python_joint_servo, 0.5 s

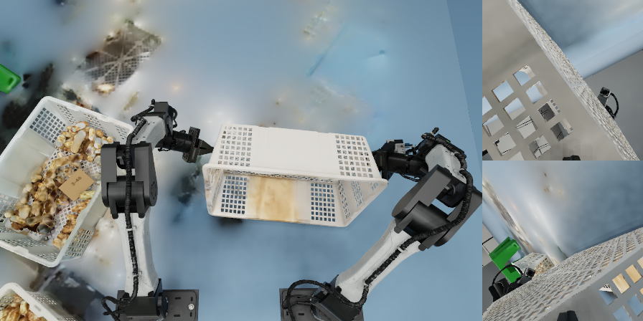R joints -40 139 101 -64 -54 10, 405 -370 208, 42 70 -58, -63 -24 -74, 0. L joints 1 143 100 -54 62 -52, 435 70 194, -4 -88 -46, 86 -27 44, 0. Camera 67 4 1059, 36 -1 -93, -1 -100 1
right.servo_j([-0.691, 2.429, 1.764, -1.119, -0.936, 0.168])
right.gripper.move(0.000)
left.servo_j([0.017, 2.492, 1.745, -0.941, 1.082, -0.915])
left.gripper.move(0.000)

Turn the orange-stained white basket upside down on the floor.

right.servo_j([-0.687, 2.496, 1.637, -1.091, -0.916, 0.107])
left.servo_j([-0.018, 2.546, 1.719, -0.875, 1.082, -0.904])
